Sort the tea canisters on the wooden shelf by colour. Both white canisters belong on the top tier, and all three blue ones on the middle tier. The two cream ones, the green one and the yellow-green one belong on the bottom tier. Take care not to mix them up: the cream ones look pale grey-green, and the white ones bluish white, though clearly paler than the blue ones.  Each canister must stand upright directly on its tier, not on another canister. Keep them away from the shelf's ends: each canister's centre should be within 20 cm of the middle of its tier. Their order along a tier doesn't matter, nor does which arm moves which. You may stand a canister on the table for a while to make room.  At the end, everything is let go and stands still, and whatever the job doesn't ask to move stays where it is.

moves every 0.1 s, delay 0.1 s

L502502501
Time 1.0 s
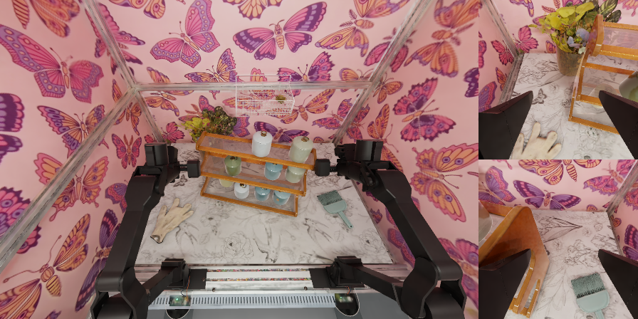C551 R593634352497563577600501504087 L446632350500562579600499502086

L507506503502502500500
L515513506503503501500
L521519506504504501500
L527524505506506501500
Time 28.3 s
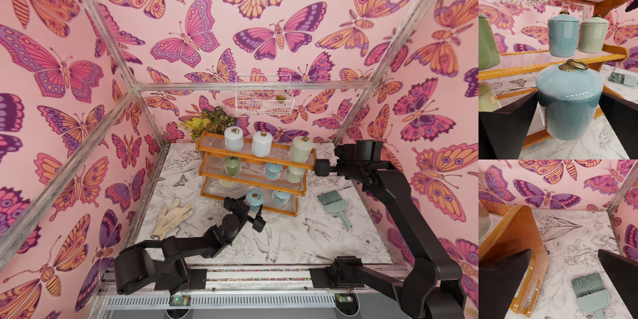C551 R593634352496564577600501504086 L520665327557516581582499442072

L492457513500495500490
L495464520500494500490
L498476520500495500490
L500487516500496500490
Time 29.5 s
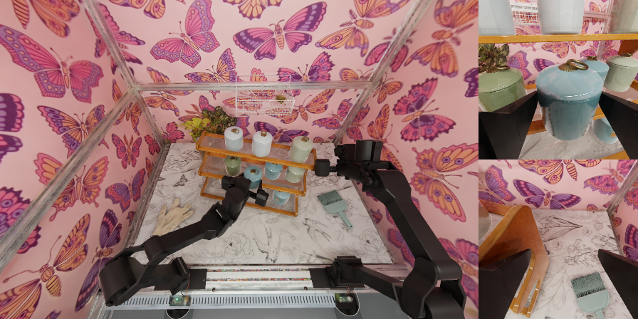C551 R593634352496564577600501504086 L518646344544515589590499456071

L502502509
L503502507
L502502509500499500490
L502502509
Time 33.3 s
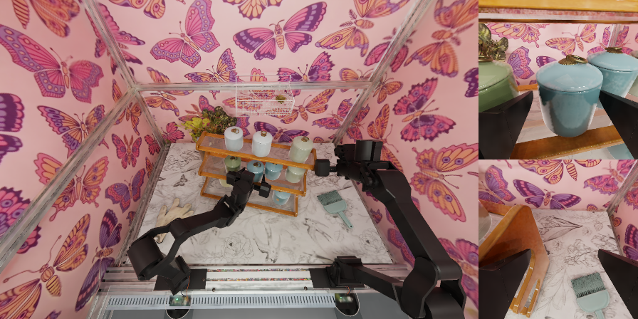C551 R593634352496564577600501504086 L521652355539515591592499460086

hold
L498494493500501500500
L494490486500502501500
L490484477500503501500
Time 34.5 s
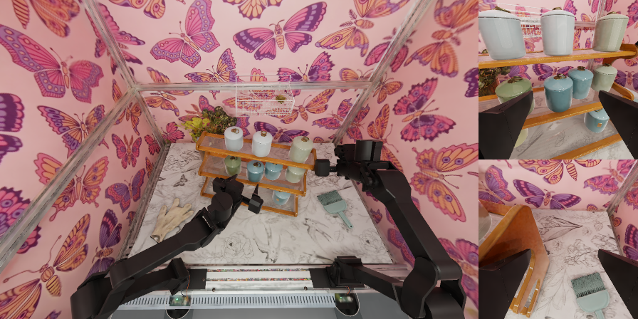C551 R593634352496564577600501504086 L512635333549515586587499451086

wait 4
L498503503
L493506510499500501500
L486514519498501503500
L479519526498502503500
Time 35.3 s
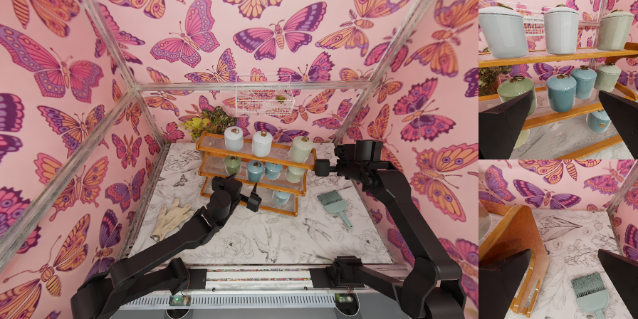C551 R593634352496564577600501504086 L510637335549516586587499451086

L472523528498503503500
L467524527498503503500
L466522522498503502500
L467519517498502501500
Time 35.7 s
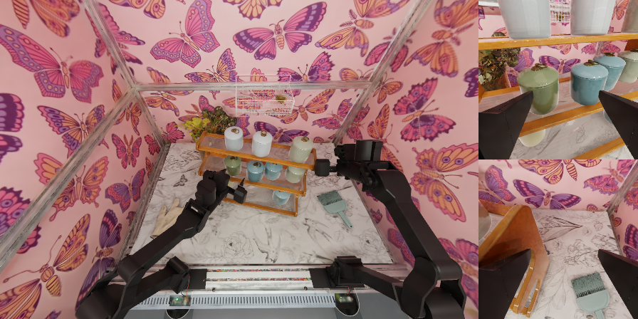C551 R593634352496564577600501504086 L499645346551520584585500448086

L473514511499502501500
L483509506
L493505502
L499503500
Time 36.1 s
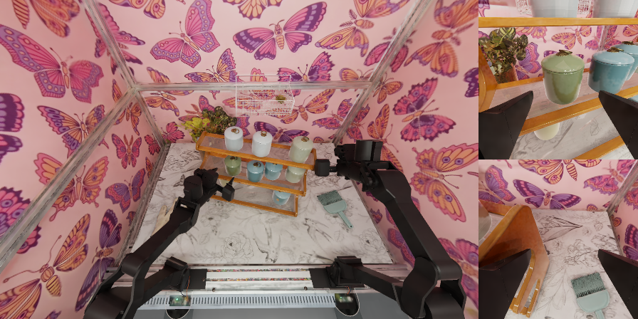C551 R593634352496564577600501504086 L489650350553522582584500446086

hold
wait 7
L503501504
L505503509499500499500
L506501512
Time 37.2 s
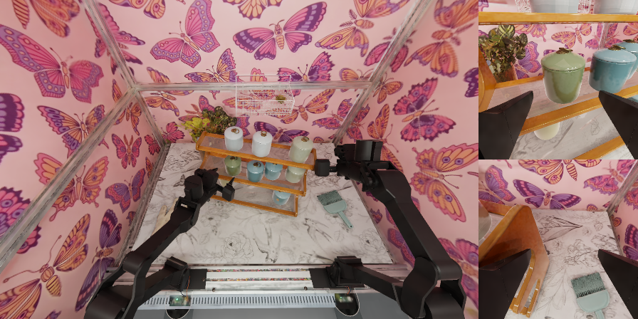C551 R593634352496564577600501504086 L490651351553522582584499446086

L507501511
L508501511
L507502512
L504501507
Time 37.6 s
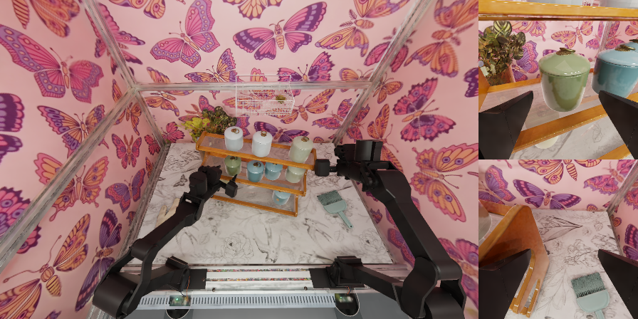C551 R593634352496564577600501504086 L493652356553522582584499446086

L504499506
L505499508
L504499508
L503500507
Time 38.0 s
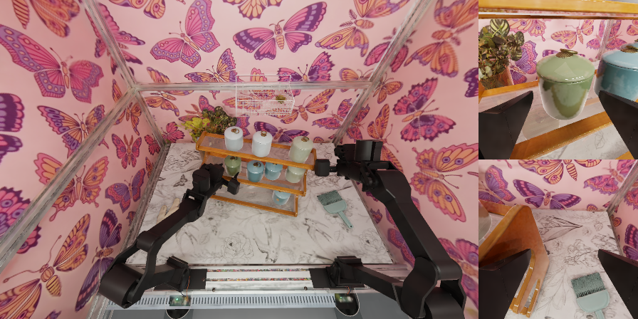C551 R593634352496564577600501504086 L495653359553522582584499446086

L504499507
L504500507
L503499506
L502499506
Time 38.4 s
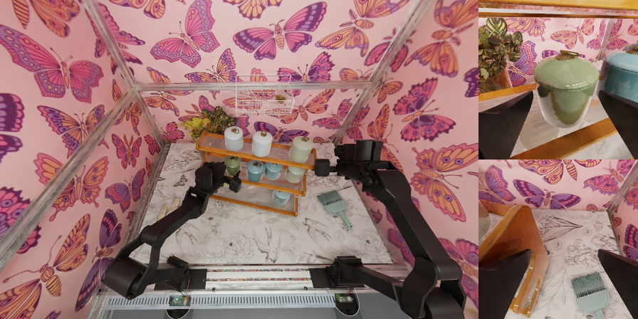C551 R593634352496564577600501504086 L496653361553523582584499446086

L503498505
L503499504
L501499505
L501499504
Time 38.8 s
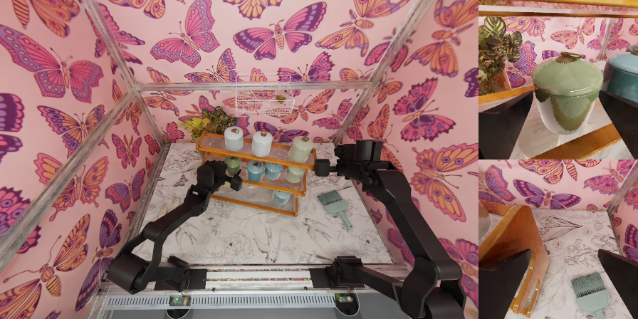C551 R593634352496564577600501504086 L497653363553523582584499446086

L501500502500500500471
L500500501500500500471
L500500501500500500483
L500499501501500500486
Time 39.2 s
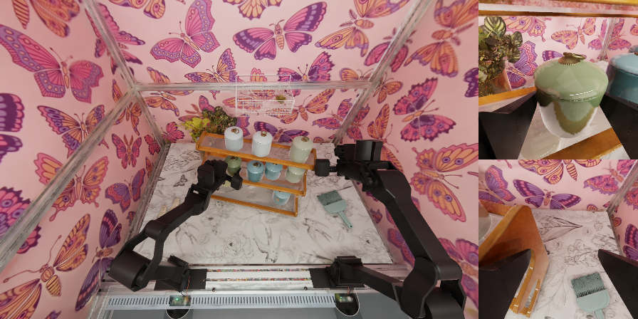C551 R593634352496564577600501504086 L497653364553523582584499446072

L500498500501500500486
L500499500500500500486
L500496500
L500491501501500499490
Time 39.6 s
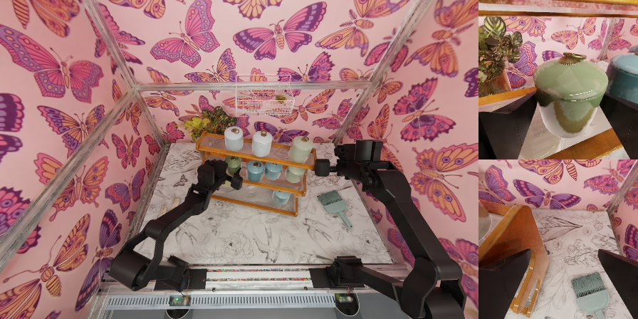C551 R593634352496564577600501504086 L498653364553523582584499446072

L500489500
L500488500
L501493500
L501496500
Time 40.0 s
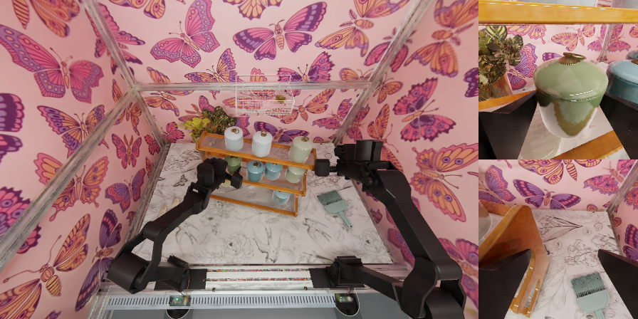C551 R593634352496564577600501504086 L498650364553522582584499446072

L501497499
L500497500
L499498500
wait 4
L499499496
L497496485
L495492470
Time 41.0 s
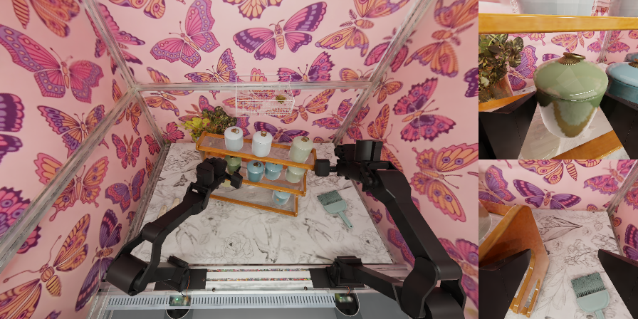C551 R593634352496564577600501504086 L497649363553522582584499446072

L491493458
L488496452
L486501450
L486506453
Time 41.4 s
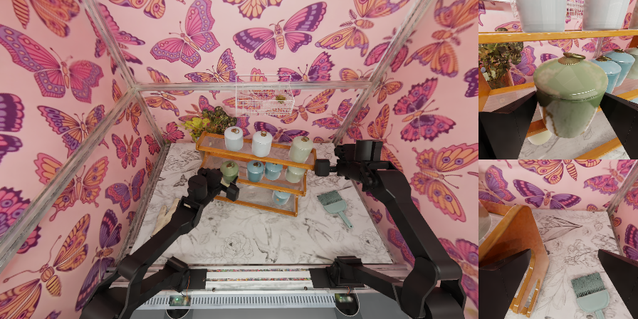C551 R593634352496564577600501504086 L494646346553521582584499446072

L487510460
L490511470
L494507481
L498504493
